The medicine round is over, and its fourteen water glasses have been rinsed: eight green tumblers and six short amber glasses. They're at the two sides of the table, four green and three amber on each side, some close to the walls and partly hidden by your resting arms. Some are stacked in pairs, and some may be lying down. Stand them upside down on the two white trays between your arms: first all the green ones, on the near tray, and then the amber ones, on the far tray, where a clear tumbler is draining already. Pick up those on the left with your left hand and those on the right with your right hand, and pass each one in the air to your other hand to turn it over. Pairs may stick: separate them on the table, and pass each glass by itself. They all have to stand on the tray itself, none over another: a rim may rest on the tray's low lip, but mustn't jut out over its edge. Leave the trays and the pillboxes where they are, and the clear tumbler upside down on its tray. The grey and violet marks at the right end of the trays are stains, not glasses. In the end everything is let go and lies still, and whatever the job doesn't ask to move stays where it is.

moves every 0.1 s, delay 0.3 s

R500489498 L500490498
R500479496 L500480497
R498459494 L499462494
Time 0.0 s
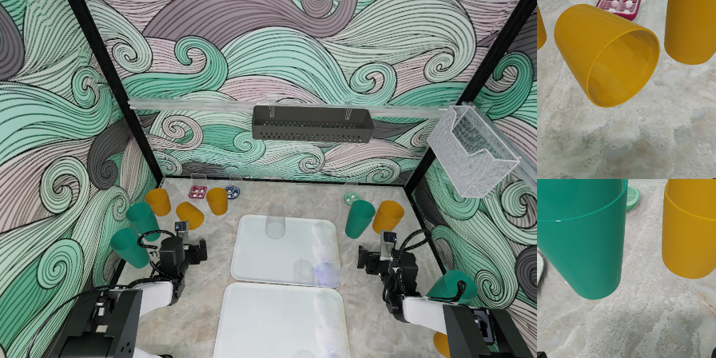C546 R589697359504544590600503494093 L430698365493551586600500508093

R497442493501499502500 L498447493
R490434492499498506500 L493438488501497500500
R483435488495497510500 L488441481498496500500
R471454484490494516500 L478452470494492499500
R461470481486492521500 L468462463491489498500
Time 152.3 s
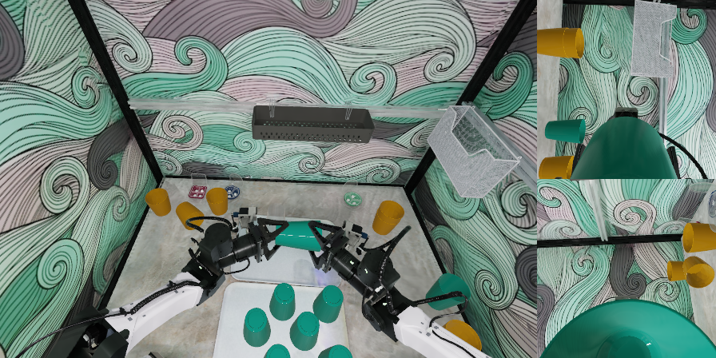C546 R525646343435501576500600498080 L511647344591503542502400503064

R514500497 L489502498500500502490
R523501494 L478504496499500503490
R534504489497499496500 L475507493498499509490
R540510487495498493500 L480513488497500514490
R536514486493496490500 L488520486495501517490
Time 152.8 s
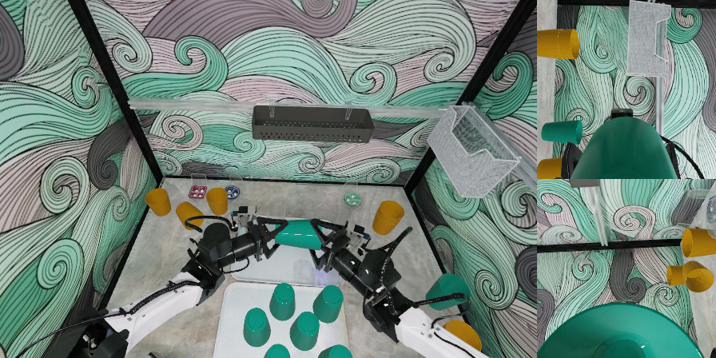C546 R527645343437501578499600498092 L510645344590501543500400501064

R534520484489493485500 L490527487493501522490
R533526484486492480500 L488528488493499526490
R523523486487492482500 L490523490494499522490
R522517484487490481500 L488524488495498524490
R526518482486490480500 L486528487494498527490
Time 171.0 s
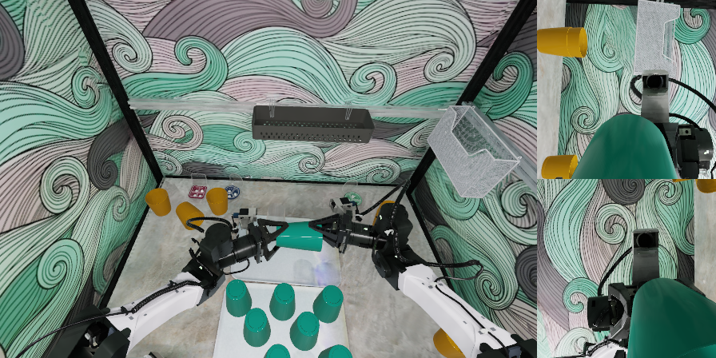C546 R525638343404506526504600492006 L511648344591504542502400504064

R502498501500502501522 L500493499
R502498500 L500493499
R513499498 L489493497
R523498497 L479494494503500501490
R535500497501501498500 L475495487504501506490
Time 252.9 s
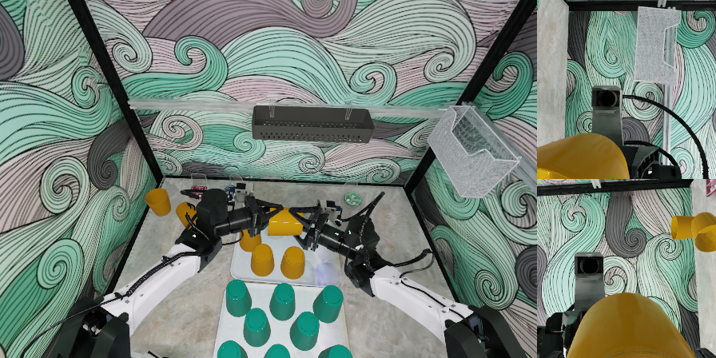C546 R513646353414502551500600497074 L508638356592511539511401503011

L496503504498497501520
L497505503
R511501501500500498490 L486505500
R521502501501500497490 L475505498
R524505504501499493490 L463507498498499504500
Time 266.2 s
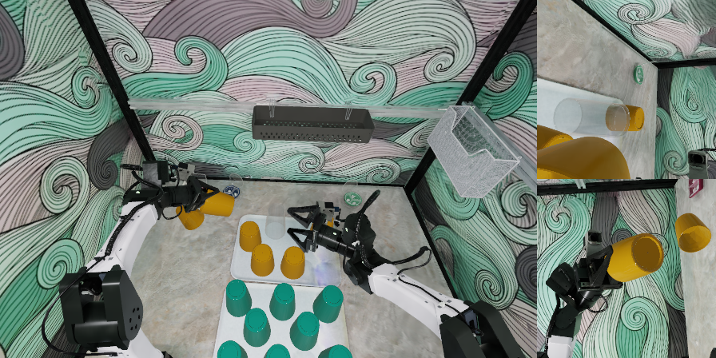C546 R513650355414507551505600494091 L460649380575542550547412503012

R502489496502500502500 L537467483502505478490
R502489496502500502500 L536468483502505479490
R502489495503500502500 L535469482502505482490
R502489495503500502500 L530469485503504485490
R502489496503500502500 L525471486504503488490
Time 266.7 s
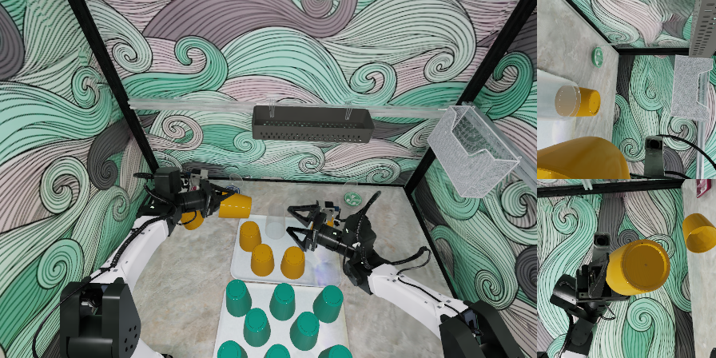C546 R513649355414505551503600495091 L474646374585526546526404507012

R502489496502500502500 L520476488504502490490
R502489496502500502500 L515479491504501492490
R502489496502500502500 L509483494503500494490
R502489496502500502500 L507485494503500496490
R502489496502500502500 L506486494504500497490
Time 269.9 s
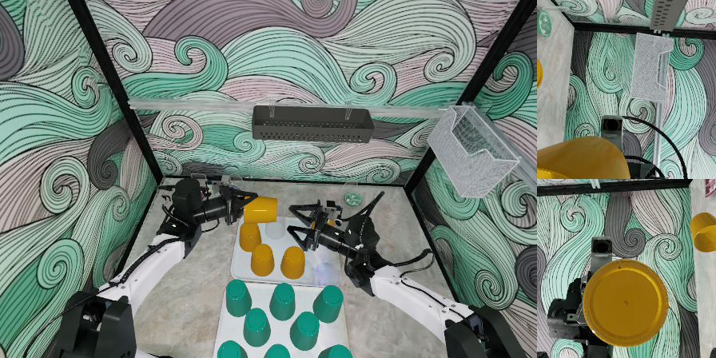C546 R513646354414502551501600497091 L491638366590509542507400507012

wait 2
L504504500500499501490
L507507500
L511510499500498502490
L512512500500497503490
L518509496500497503490
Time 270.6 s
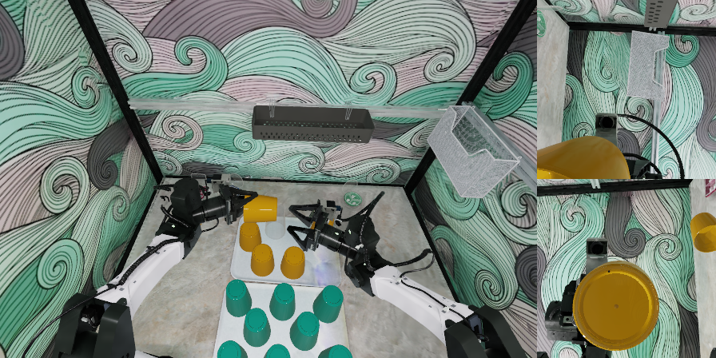C546 R513646354414502551501600497091 L491637365590508542506400505012

L524506492501497502490
L527504488501497502490
L526502488501496501490
L520499492501495501490
L515499495501495501490
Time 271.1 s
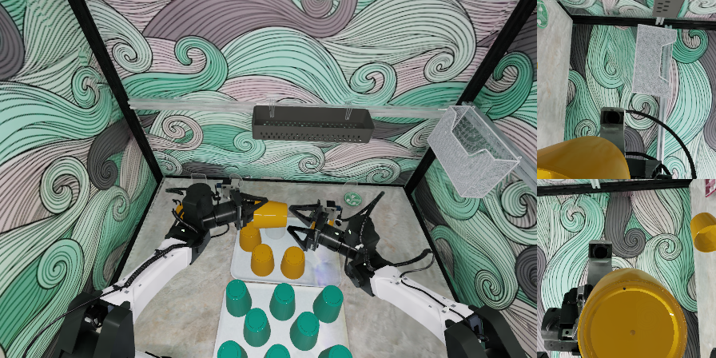C546 R513646354414502551501600497091 L499639361591510541508401506012

R500500500500500500460 L507500500500495501490
R500500500500500500460 L501502503500496500490
R500500500500500500460 L498503505499496500490
R500500500501500500460 L498503505499496501490
R500500500501500500460 L498503505499496501490
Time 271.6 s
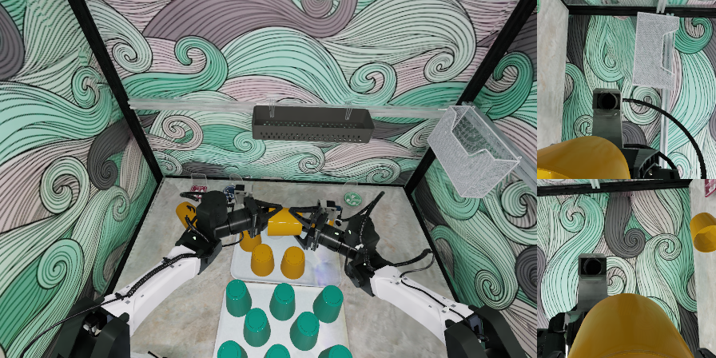C546 R513646353414502551501600496073 L508638356591510541509400504012

R500500500501500500460 L498503505499496501490
L497503505499496501524
L496503505499496501524
L496503504499497501520
R499497501 L497504503
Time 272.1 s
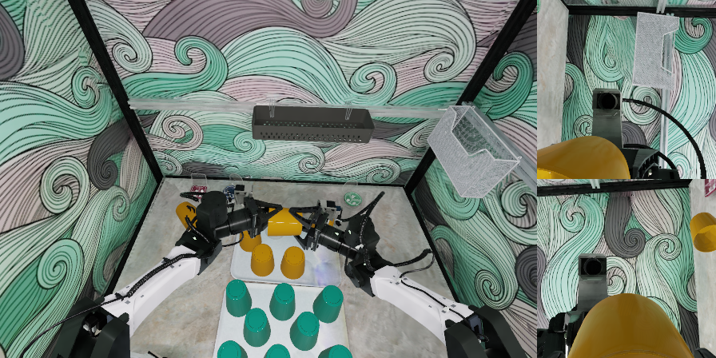C546 R513646353414502551501600496073 L508638356591510541509400504014

R510497501501500498490 L487505500
R521498501501500497490 L476505498
R521499503501500491490 L464509497498497504500
R518501505501500486490 L456513498496496508500
R509503505500498485490 L460518497495497510500
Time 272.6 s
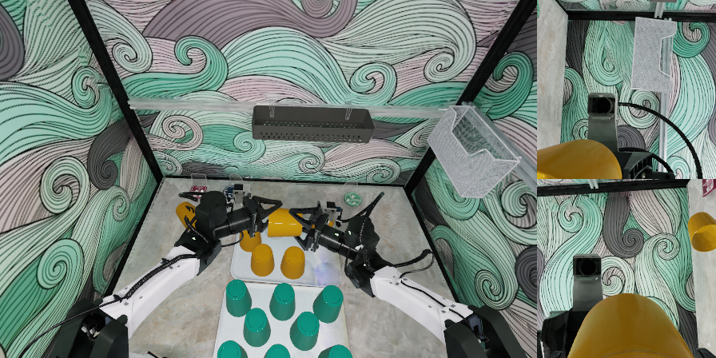C546 R514647353414503551501600496073 L506637356590509543508400504035

R505502507500498481490 L466528500492496516500
R506503510500498477490 L470536503490495521500
R507505512500499473490 L471539506488493525500
R508510513499500471490 L468536508489490527500
R509521514496501469490 L466537509489489528500
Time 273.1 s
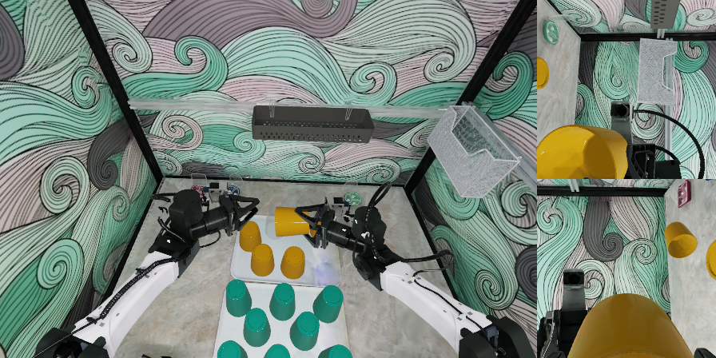C546 R519646355416518551519598497073 L490639357584518550518402505035

R510530514494501467490 L464542509488488529500
R511531513493501466490 L462544510487488529500
R512528511494501466490 L461546511486487529500
R511524509495500467490 L460547510486487530500
R510524507495499467490 L459545509486487530500
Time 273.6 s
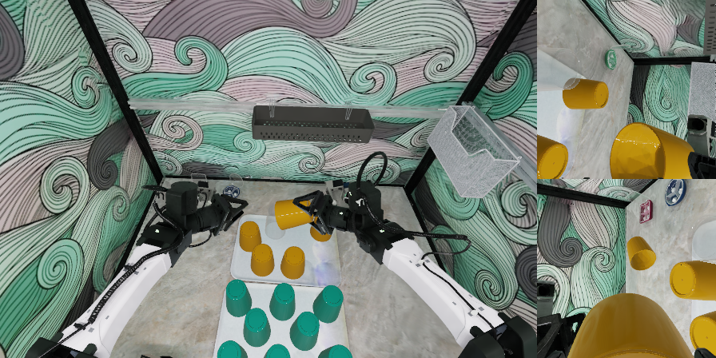C546 R521645361425540553547588499073 L481643360571540559541410512035

R511524507495500467490 L458543508487487530540
R512524507495500467490 L458541508487487530540
R514523506495500467490 L458540507487487530537
R515521506495501467490 L458539507487487530517
R516521506495501466490 L458538506487487530509
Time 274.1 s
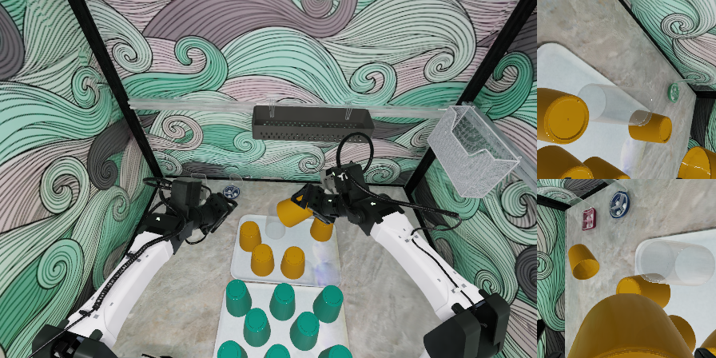C546 R522648367444565552575566497073 L469653365545563564564428527065

R517521505494501466490 L458537505487487530500
R517526504494501466490 L459536504486487530500
R519531503494502465490 L459535504486488530500
R520544498493502470490 L463533503487489527500
R518553496493502476490 L465531502488490525500
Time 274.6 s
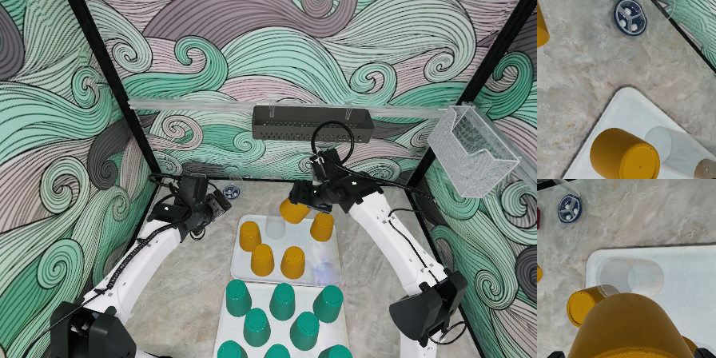C546 R523650374472581552594534497073 L455663371508577563577455545091

R518558495494502480490 L468529501488491523500
R513538498498501487490 L476523499490494518500
R507525502503501492490 L478523500490495517500
R503520504505501496490 L478525501490495517500
R503527502505501496490 L476529504490494517500
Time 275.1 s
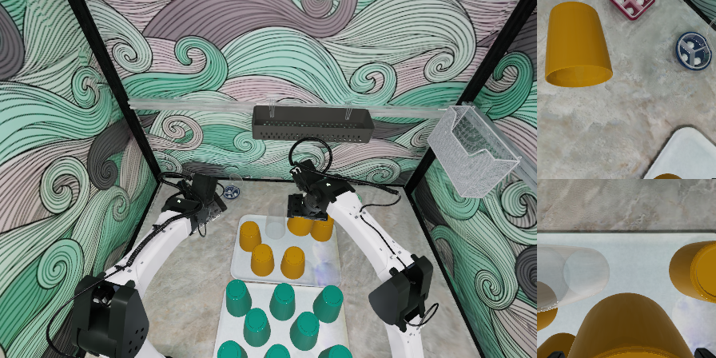C546 R528672373497591541600506495073 L445671375481580557579477557091

R502520502504501497490 L480526503490495515500
R501517503504500498490 L482521503492496513500
R500512504505500499490 L484516503494497511500
R502514503504501498490 L485515503494497510500
R503512501503501497490 L487517502493498509500
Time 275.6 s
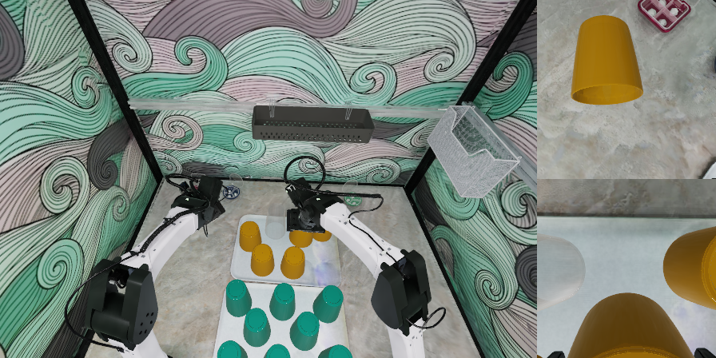C546 R528684372501591542600502495073 L441677377469579553578490562091

R502507502503501498490 L488517501493498508500
R502503501502501498490 L490515499493499507500
R503504500 L491512498494499506500
R504505499 L492512497493499506500
R504508497500501497490 L492512497493499506500
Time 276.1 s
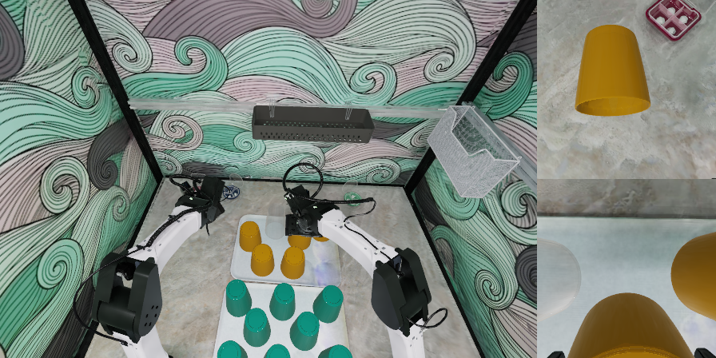C546 R528691373501589545600501496073 L439679379463577552577494564091

R505509496500501497490 L492513496493499506500
R504509497500501497490 L492513496493499505500
R504508498 L493513496493499505500
R504503498 L493513496493499505500
R504502498 L493513496493499505500
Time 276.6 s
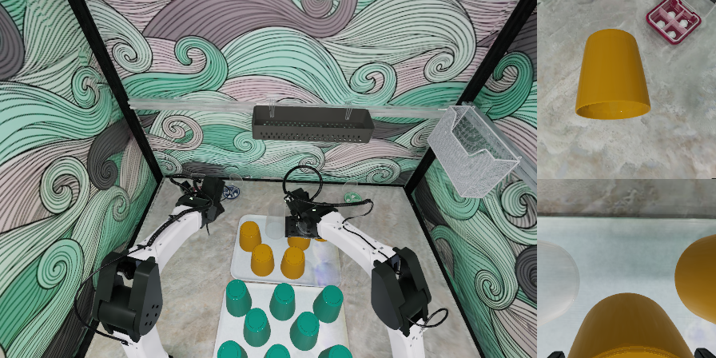C546 R528694374500589546600502496073 L439679380463576552577494564091

R505501497499501497490 L493513496493499505500
R505501497499501497490 L493513496493499505500
R505501496499501497490 L494512495493500504500
R505501496499501497490 L495508494494500503500
R505501496499501497490 L496503495496500502500
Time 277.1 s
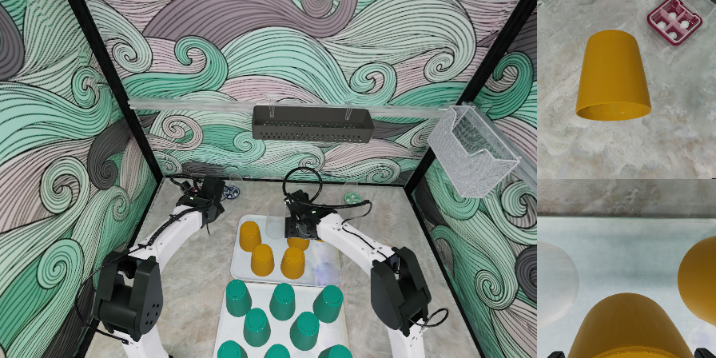C546 R527695374500589547600502496073 L438680380461576552577495564091

R505501496499501497490 L496501497
R505501496499501496490 L497501497
R505500496499501497490 L497502497
R504500496498501497490 L497502497
R504501496498501497490 L497502497
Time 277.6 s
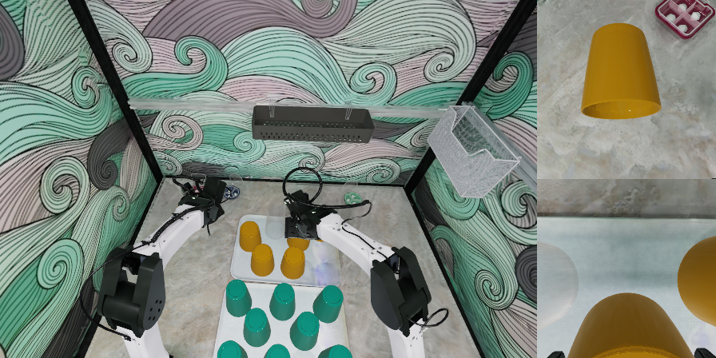C546 R527695374500588547600502496073 L438682379460577549577499564091

R504500496498501497490 L497502497
R504500497498501497490 L497502497
R504500497498501497490 L497502497
R504500497 L498502498
R504500497 L497501498
R504500497 L498501498
R504500497 L498501498
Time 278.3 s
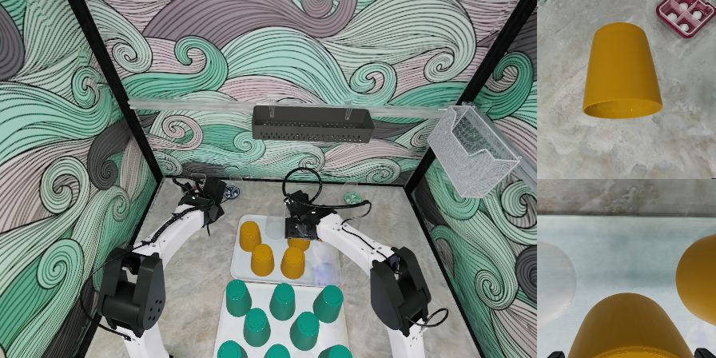C546 R528695374501589547600501496073 L437682379459577549577500564091

R504500498 L498501498
R504500497 L498501498
R503499498 L498501499
R502499499 L498501499
R502499499 L498501499
L498501499
L498502499
